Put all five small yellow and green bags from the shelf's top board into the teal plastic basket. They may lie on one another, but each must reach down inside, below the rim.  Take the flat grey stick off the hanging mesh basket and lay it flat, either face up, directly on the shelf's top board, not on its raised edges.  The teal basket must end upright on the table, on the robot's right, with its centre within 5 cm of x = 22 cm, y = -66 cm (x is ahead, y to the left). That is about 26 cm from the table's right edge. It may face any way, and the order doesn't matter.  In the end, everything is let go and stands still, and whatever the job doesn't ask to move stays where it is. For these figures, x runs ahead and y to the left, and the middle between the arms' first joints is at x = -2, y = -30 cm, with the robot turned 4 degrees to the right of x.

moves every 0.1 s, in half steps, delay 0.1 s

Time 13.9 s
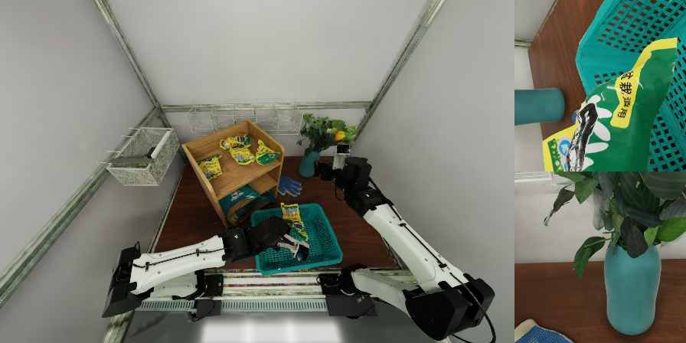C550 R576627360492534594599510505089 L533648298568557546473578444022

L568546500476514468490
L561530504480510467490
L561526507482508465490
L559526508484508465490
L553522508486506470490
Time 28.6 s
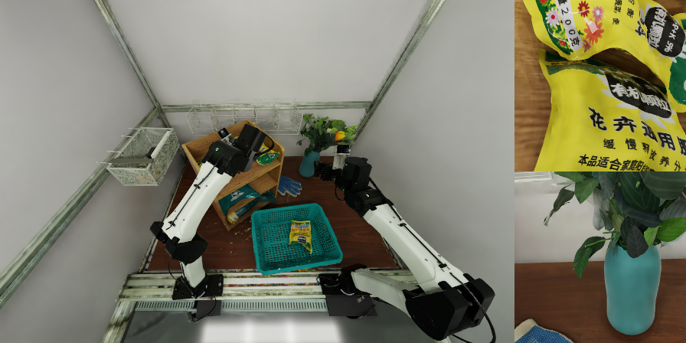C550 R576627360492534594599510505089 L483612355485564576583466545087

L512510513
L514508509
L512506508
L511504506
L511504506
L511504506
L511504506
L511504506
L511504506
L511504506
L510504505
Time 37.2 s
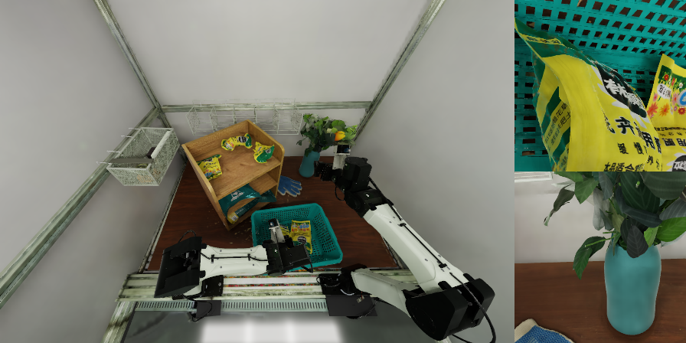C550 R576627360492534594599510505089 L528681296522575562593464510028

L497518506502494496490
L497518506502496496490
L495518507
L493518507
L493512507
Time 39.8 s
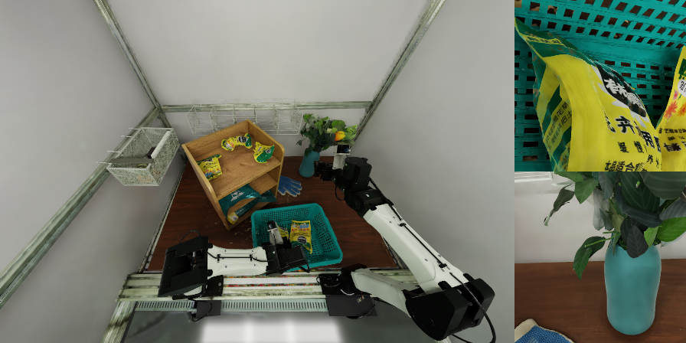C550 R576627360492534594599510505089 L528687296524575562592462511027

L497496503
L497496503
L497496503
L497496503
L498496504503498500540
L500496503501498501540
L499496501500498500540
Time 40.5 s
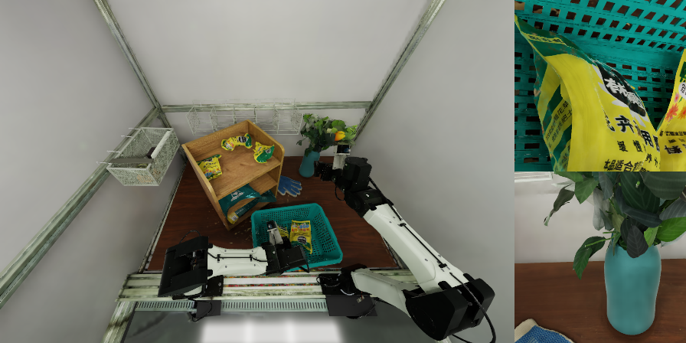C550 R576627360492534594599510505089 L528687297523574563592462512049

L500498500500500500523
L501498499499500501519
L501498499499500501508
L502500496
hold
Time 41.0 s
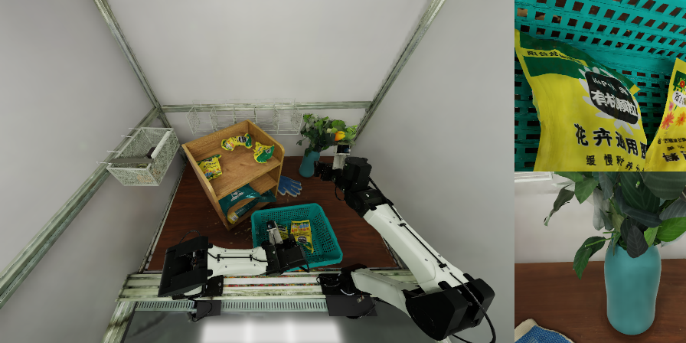C550 R576627360492534594599510505089 L528687297523573564591461512087

L502500496
L498480483
L495458472
L483418464503508506500
L470382459507512507500
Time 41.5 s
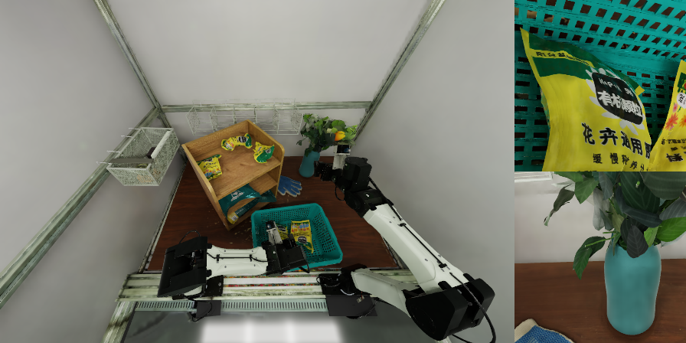C550 R576627360492534594599510505089 L527685296521574564592462513087

L449366477514516515500
L431370499516520523500
L416386521520524536500
L412398532522528545500
L423396547522528545500
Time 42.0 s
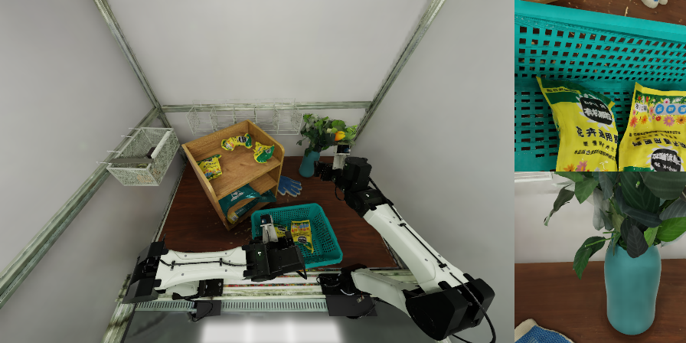C550 R576627360492534594599510505089 L520662294525569568593463503087

L437392550521530543500
L454384551517532536500
L467380550514534533500
L478378547509534527500
L490382545508536523500
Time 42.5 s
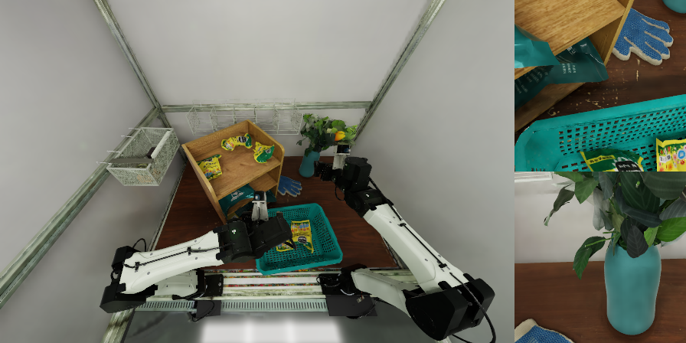C550 R576627360492534594599510505089 L508639307521563575598481489087

L494392549505540520500
L499410555505542520500
L503438560502542520500
L508458558504542519500
L514472550502542514500
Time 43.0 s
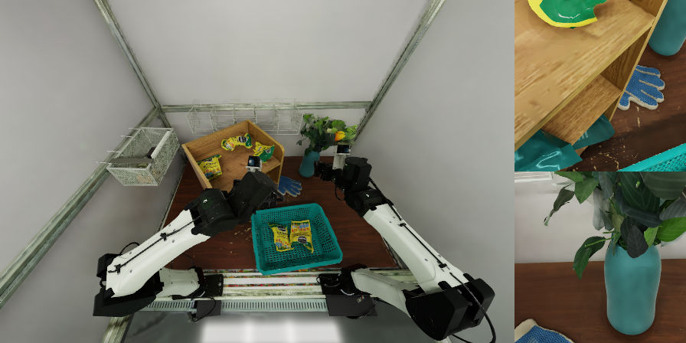C550 R576627360492534594599510505089 L502613323526558577596489476087

L513480556504540510500
L515480563507540505500
L513478564511538500500
L522478548511534498500
L527478538513534496500
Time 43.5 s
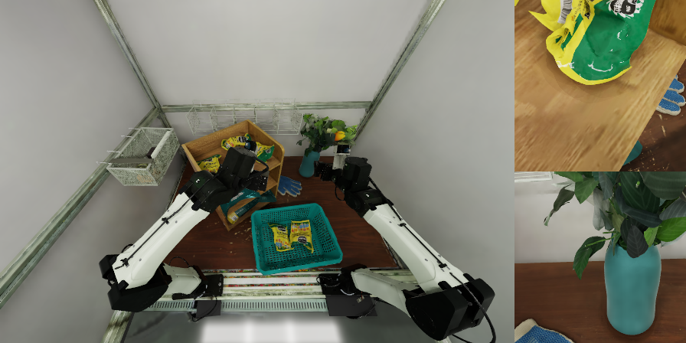C550 R576627360492534594599510505089 L497612336529560574594497466087

L526480534512530495500
L518482535512526495500
L519488532510524496500
L522490526509522495500
L522494521507520496500
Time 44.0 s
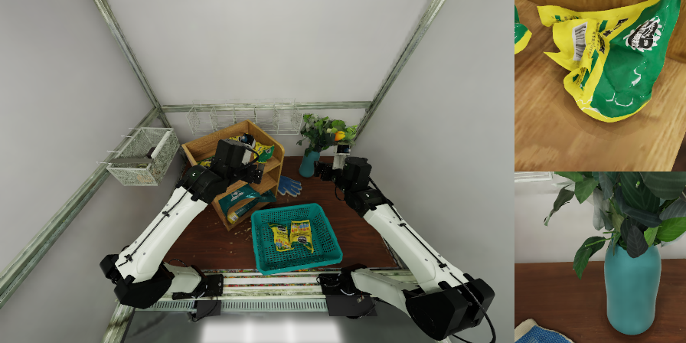C550 R576627360492534594599510505089 L495611344535557574590500457087

L522496518506520495500
L522498518506518495500
L520498519504518496500
L520498519506516497500
L522496515504516496500
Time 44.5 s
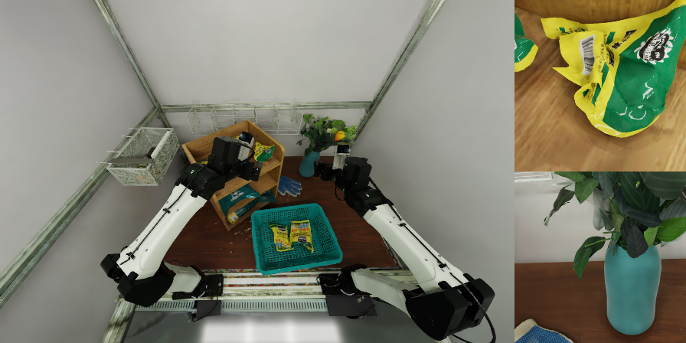C550 R576627360492534594599510505089 L493611347537556574589501454087

L524492508506514495500
L525490504506514495500
L525492504506514495500
L524492502504514496500
L524494502503512494500
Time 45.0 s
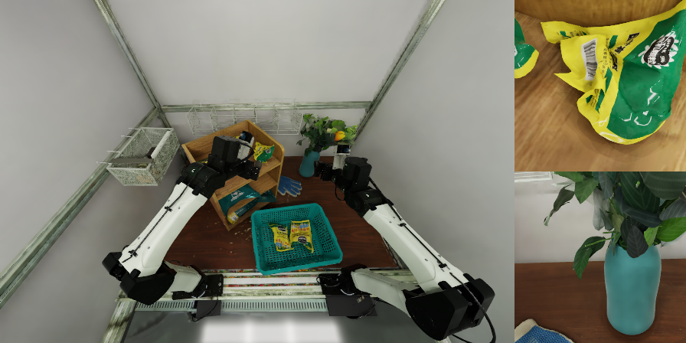C550 R576627360492534594599510505089 L493611348538555574588501453087

L523492501503512494500
L521492502503512494500
L523492501503512494500
L521492502503512494500
L521492502503512494500
L521492502503510494500
L521492502503510494500
L521492502504510496500
L521492502504510496500
L521492502503510494500
L523492501503512494500
L523492501503512494500
L521492502504510496500
L521492502504510496500
L521492502503510494500
L523492501503512494500
L523492501503512494500
L521492502504510496500
L521492502504510496500
L521492502503510494500
L523492501503512494500
L523492501503512494500
L521492502504510496500
L521492502504510496500
L521492502504510496500
L523492501503512494500
L523492501503512494500
L521494502503510494500
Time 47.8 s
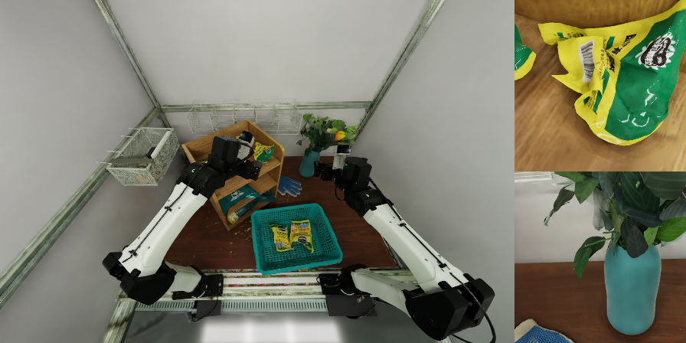C550 R576627360492534594599510505089 L494611348539555574588501452087

L518494502503508497500
L517496503503508497500
L517496501503508497500
L517496501503508497500
L525504515502510496500
L534512528500512497500
L542520543500512497500
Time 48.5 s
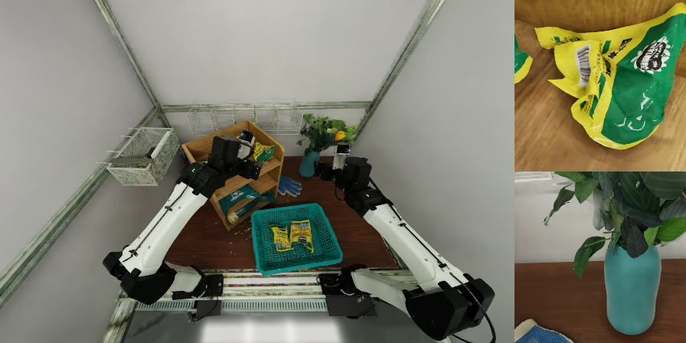C550 R576627360492534594599510505089 L495611349540555573587501451087

L542520546500510497500
L538506541505510493500
L529486528507510490500
L527476524510508490500
L526480522509508492500
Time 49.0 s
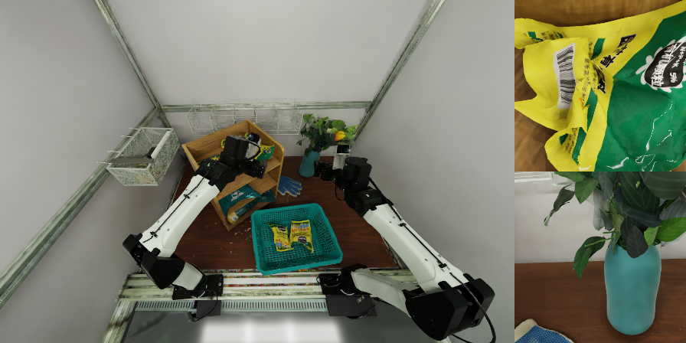C550 R576627360492534594599510505089 L499619356541558570586500450087

L527486524507508493500
L527490521506508495500
L526488519506508495500
L525492518506508495500
L525494518506508495500
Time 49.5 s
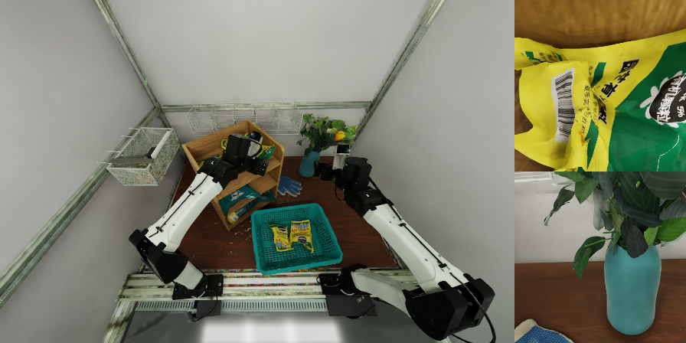C550 R576627360492534594599510505089 L501619359541557571586500450087

L522494512503508494500
L519496509503508494500
L518496505502508496500
L517496503502508496500
L517496503502506496500
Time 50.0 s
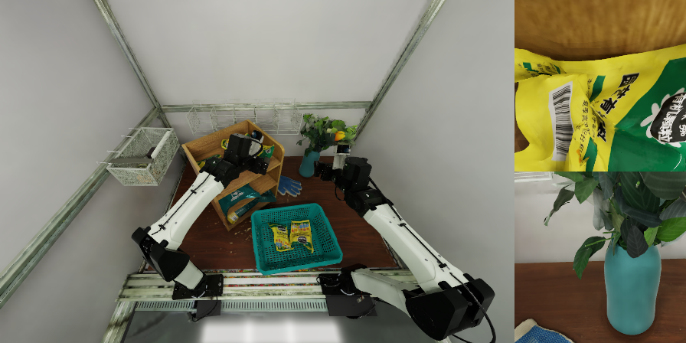C550 R576627360492534594599510505089 L502619361542555572586500449087

L517496503502506496500
L517496503502506496500
L517496503502508496500
L517496503502508496500
L515496502500506497500
L513496502500506497500
L513496502500506497500
L511496500500506497500
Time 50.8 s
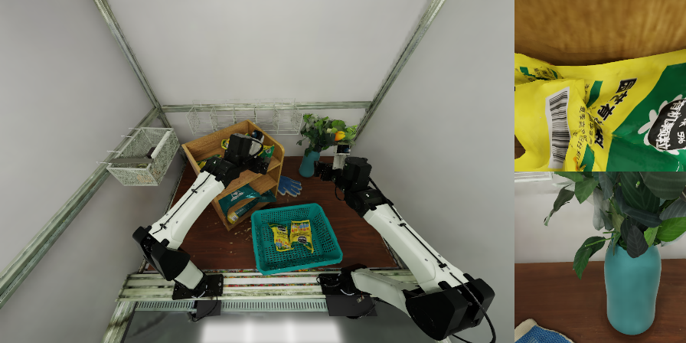C550 R576627360492534594599510505089 L503619361543555572586500449087

L511496500500506497500
L511496500500506497500
L511496500500506497500
L511496500500506497500
L510496499
L507496499
L504496499
L503496500
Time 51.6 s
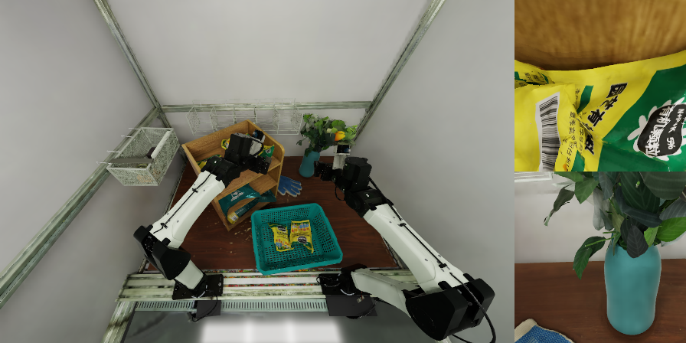C550 R576627360492534594599510505089 L504619361545555571585499447087

hold
hold
hold
L500498500501500501460
L500498500501500501460
L500498500500500500460
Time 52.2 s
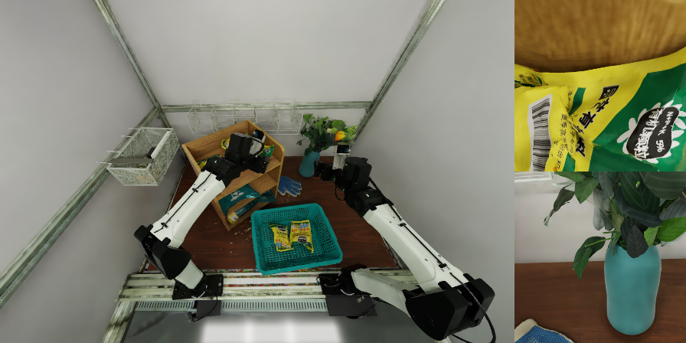C550 R576627360492534594599510505089 L504619361545554571585499447066

L499500499500500500460
L499498499500500500460
L499498499500500500460
hold
L502486473504502502490
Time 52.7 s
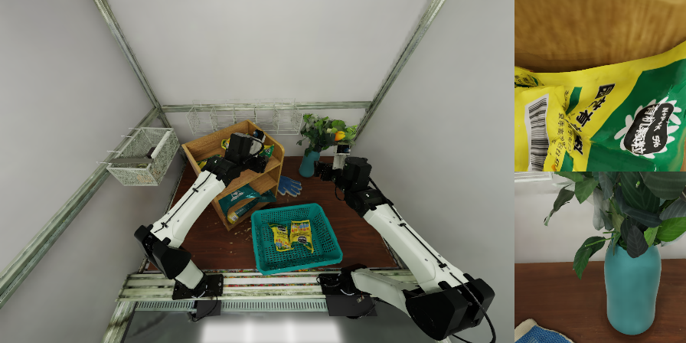C550 R576627360492534594599510505089 L504619361545554571584499447061

L506474448510504505490
L507464422514506506490
L507456401517510506490
L503446397520510506490
L493450428520504504490
L491458429520504504490
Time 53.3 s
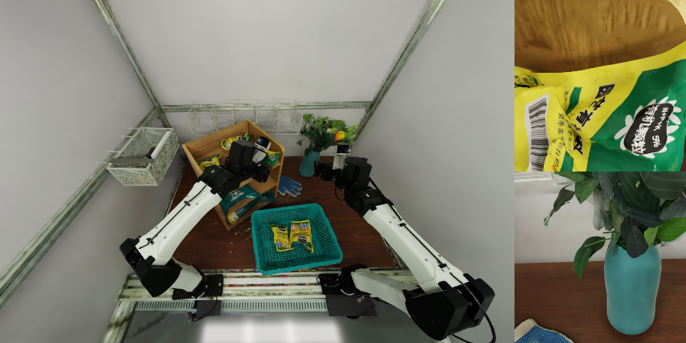C550 R576627360492534594599510505089 L508615348549553570580505440060

L493470425520506506490
L498474412520510506490
L498468431520508504490
L501472434518510502490
L508486432517512503490
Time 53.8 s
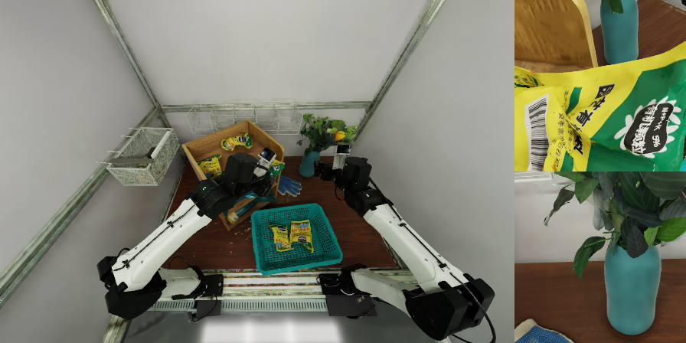C550 R576627360492534594599510505089 L510612333553549569574512434060

L517502421517518506490
L514494438514516503490
L520496454511516500490
L533502462508518500490
L548520455506522503490
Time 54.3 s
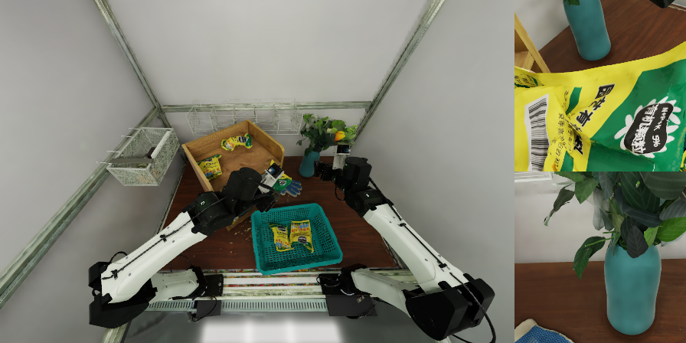C550 R576627360492534594599510505089 L515616321558551563564518426060

L541516462506520500490
L546522471503520500490
L555532477501520501490
L568542473498524504490
L558534474499520501490
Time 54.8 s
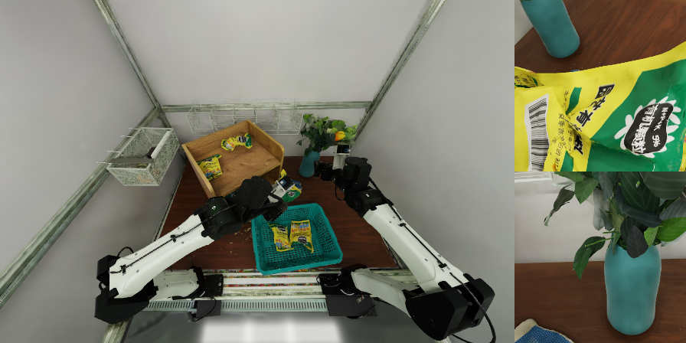C550 R576627360492534594599510505089 L523622315563555555553520418060

L553536472499520501490
L552536471500518500490
L562542467499520501490
L552534474499516501490
L549540476499514501490
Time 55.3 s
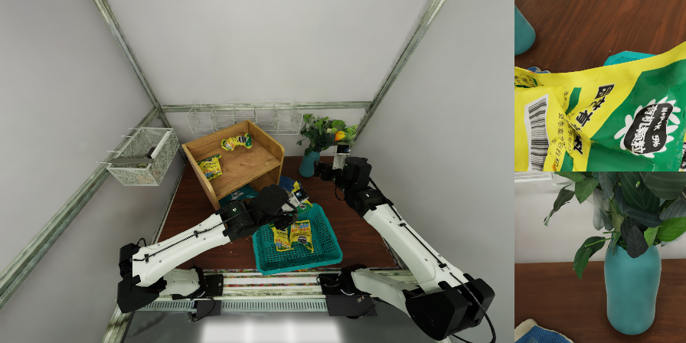C550 R576627360492534594599510505089 L532632310566561545542519412060

L548544478499514501490
L556552472499514501490
L546542476499512501490
L545548481500508503490
L543548485501506501490
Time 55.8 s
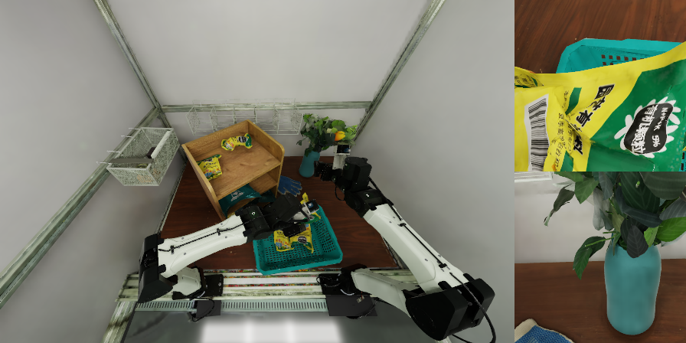C550 R576627360492534594599510505089 L542645306565568535533517407060

L549560485501506504490
L537550487
L534554490503502503490
L531554493504500502490
L538564494506500503490
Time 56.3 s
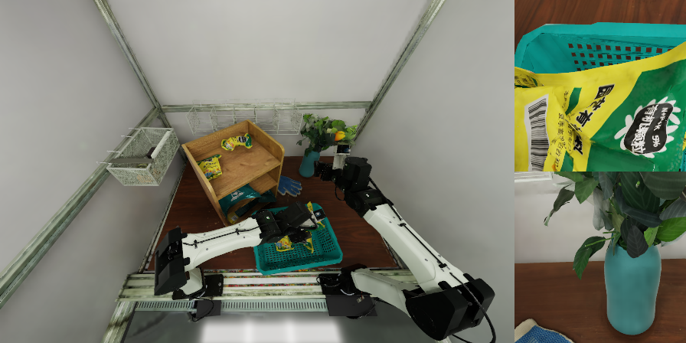C550 R576627360492534594599510505089 L549657303562572531528517405060

L530554494
L524558497
L523560498504496499490
L527564500506496497490
L524554500506496497490
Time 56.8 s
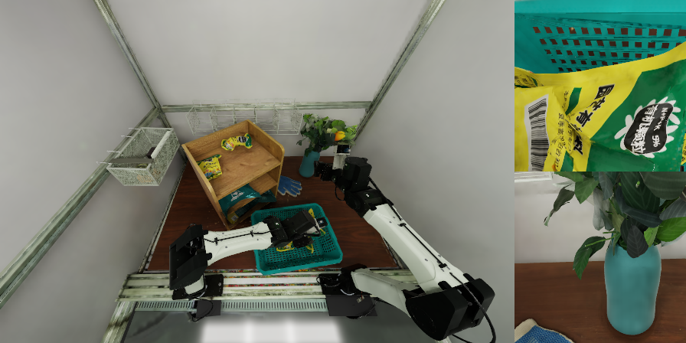C550 R576627360492534594599510505089 L553671302559575530526518405060

L516548499506498497490
L513534502506496495490
L513528502506496492490
L510530502505496493490
L507526499504498496490
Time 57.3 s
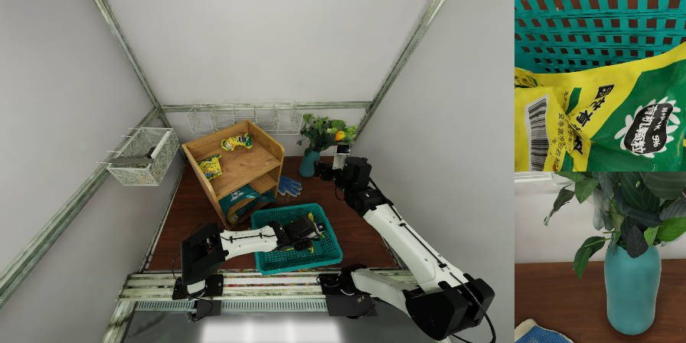C550 R576627360492534594599510505089 L555682302557576530525519405060

L507520499504498496490
L507514499504498496490
L506514497504498496490
L503518497504496496490
L503520497
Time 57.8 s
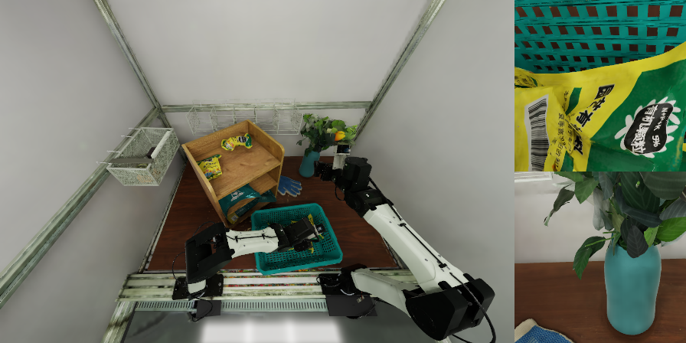C550 R576627360492534594599510505089 L556686302558576530525519405060

L502516496
L502510496
L500504497
L499502496
L499502496
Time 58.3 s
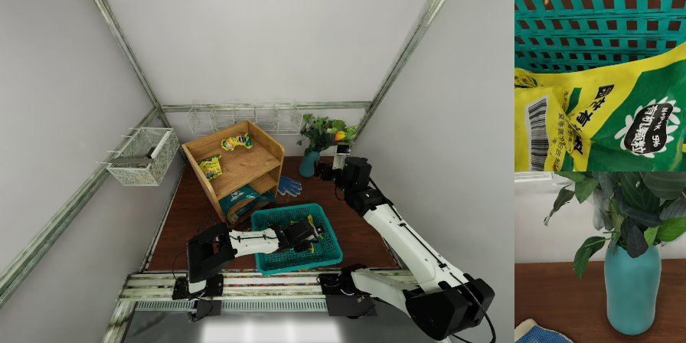C550 R576627360492534594599510505089 L556688302558575531526519405060

L499502496
L499502496
L499502496
hold
hold
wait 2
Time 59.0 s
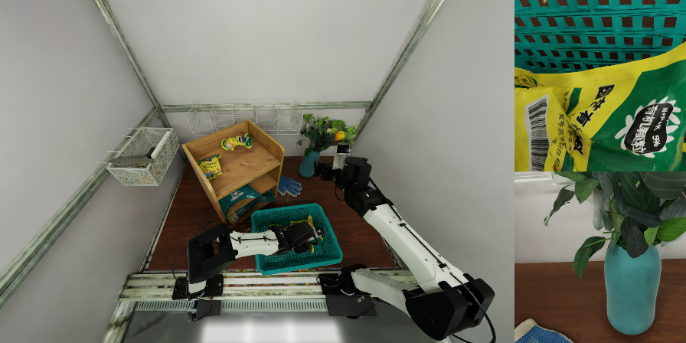C550 R576627360492534594599510505089 L556689301558575532526520406060

hold
hold
hold
L500498500500502500529
L500498500500502500529
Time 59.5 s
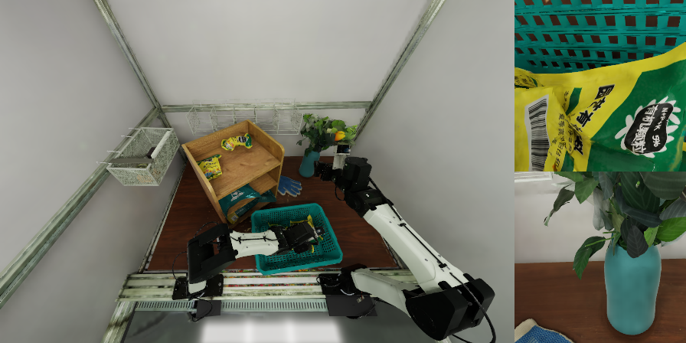C550 R576627360492534594599510505089 L556689302558574533527520406061

L500498500500502500525
hold
hold
hold
L485476495
L473450492
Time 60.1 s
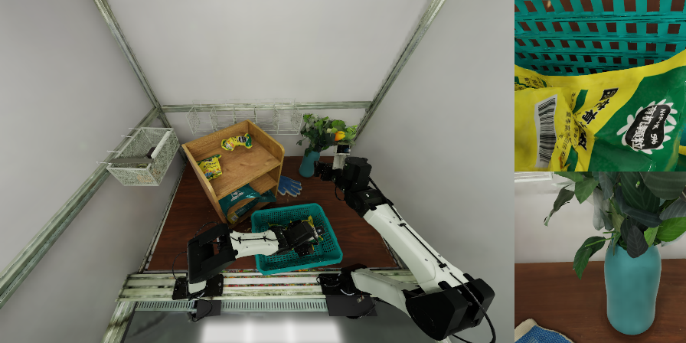C550 R576627360492534594599510505089 L557688302559574533527520406087

L456408500503500500500
L444378511506498497500
L435370527509496498500
L430376545510494502500
L431382555511494503500
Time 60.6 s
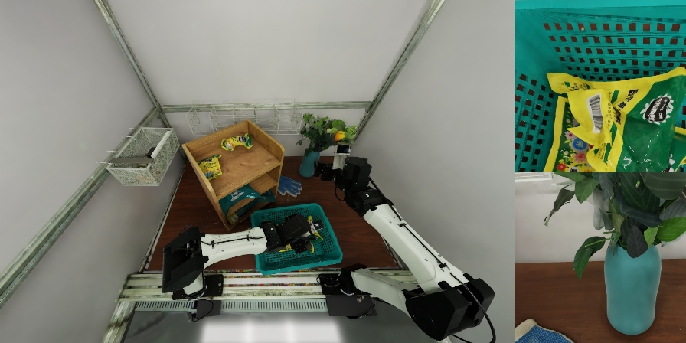C550 R576627360492534594599510505089 L550668303562570536530522407087

L433384557514496503500
L428384555514496503500
L424384554514496503500
L419386553514496503500
L416388550514496503500
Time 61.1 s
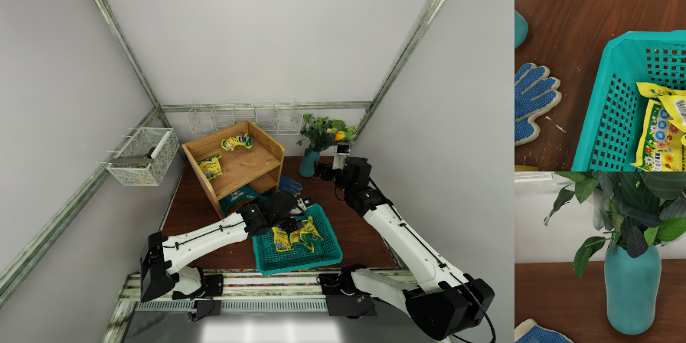C550 R576627360492534594599510505089 L539647315561565546536530411087

L410394547513496505500
L408398547513498505500
L403406549510498507500
L398412548507498507500
L409430543502500509500
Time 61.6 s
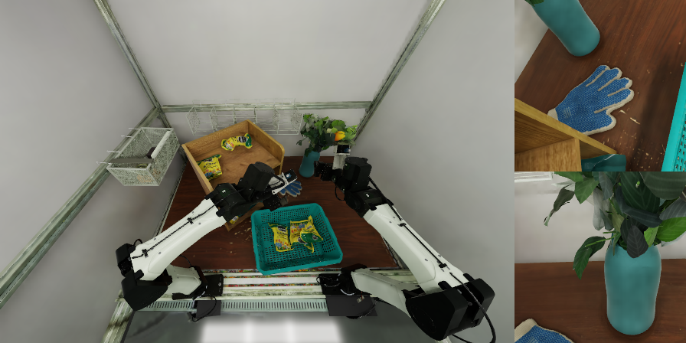C550 R576627360492534594599510505089 L520622330557558558543539419087

L421450535498502507500
L432466530495504507500
L458488520493506507500
L461498528490506507500
L458502537488504505500
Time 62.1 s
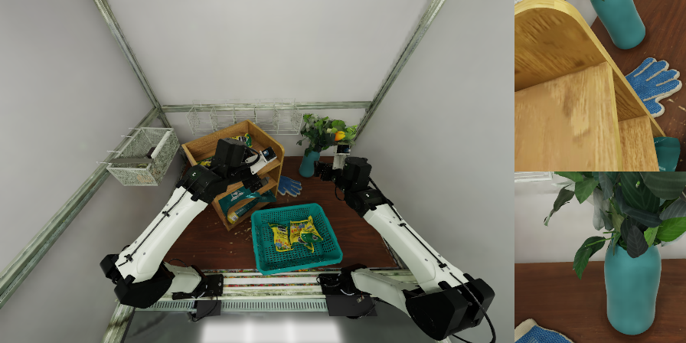C550 R576627360492534594599510505089 L504609339554556563547542422087

L446496550487502504500
L459498535491502502500
L462496532493504501500
L458500534493504501500
L444492552493500501500
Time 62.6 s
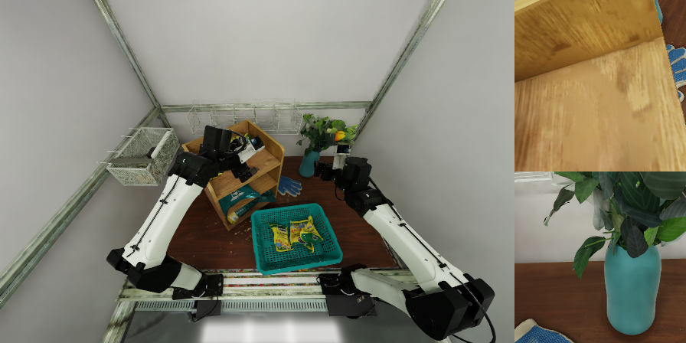C550 R576627360492534594599510505089 L494606348552558563549540422087

L456498541493500501500
L460502537494500503500
L456504535494500503500
L444498546499498501500
L453502541497498500500
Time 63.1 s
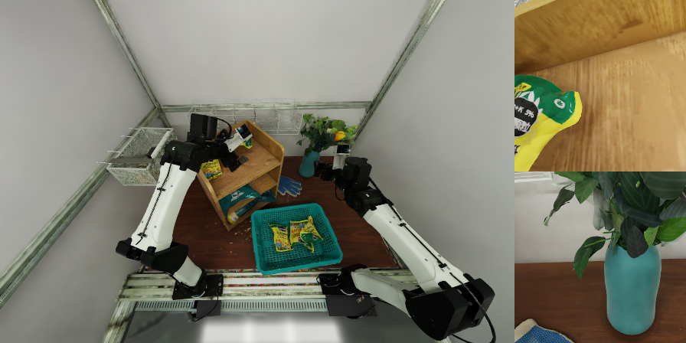C550 R576627360492534594599510505089 L483603358548558566553541426087

L463510534496500501500
L473510527496500501500
L473508527
L474508524497500503500
L476508522
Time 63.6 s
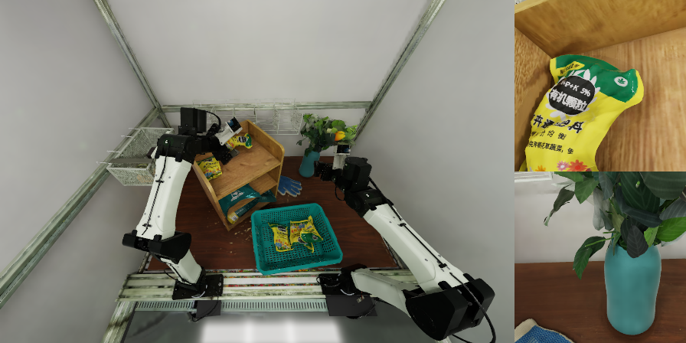C550 R576627360492534594599510505089 L474602365545557569556542429087

L482512516496500501500
L485512514
L487514515497500500500
L485512516
L485512519
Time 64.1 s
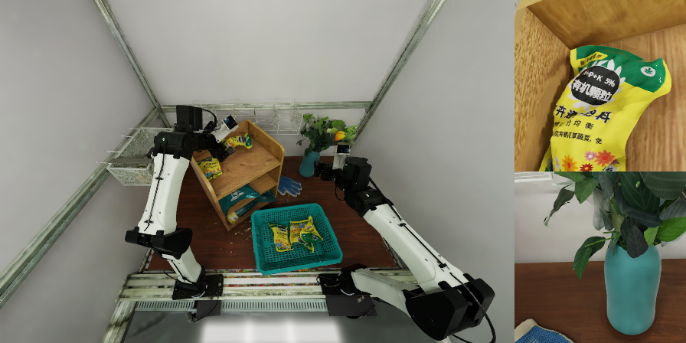C550 R576627360492534594599510505089 L471602367543557570557543430087

L489512518
L497510514
L500510508
L500508506
L501508504
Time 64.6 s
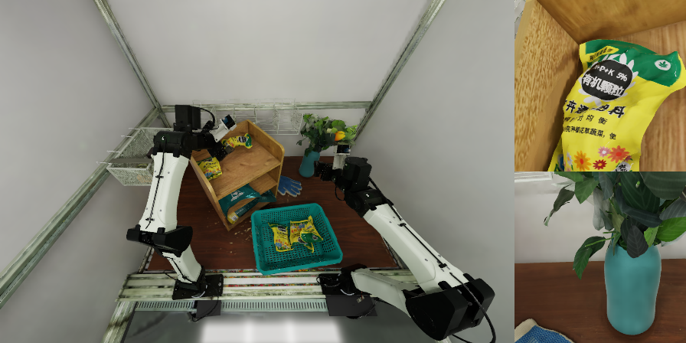C550 R576627360492534594599510505089 L469602369542557570557544430087

L500508506
L500508506
L500508506
L500510506
L500512506
L498512504
L500510503
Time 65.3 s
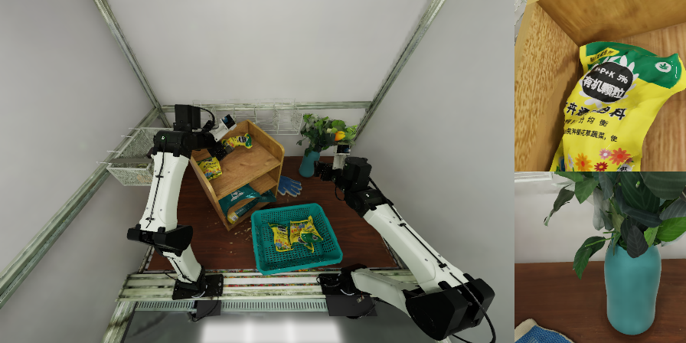C550 R576627360492534594599510505089 L469602369543557570557544430087

L499508501
L499510501
L500508503
L500510503
L499508501
L499508501
L500508503
L500508503
L500508503
L500510503
L500510503
L500510503
L500510503
L500510503
L508518514
L519528526499502501500
L528538539
L531544548
L532542549
L523530539
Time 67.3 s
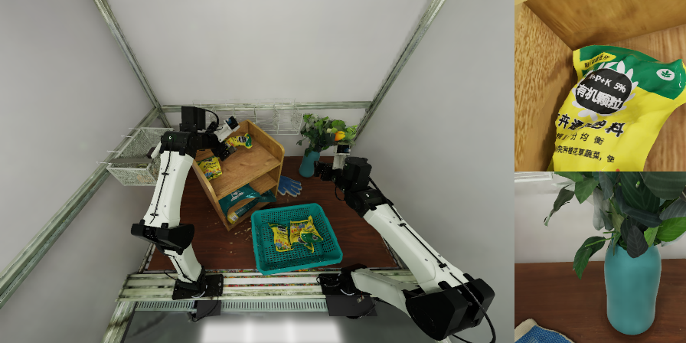C550 R576627360492534594599510505089 L471605372543558569556543429087

L517524533
L514520527
L516522526
L517526528
L516528529
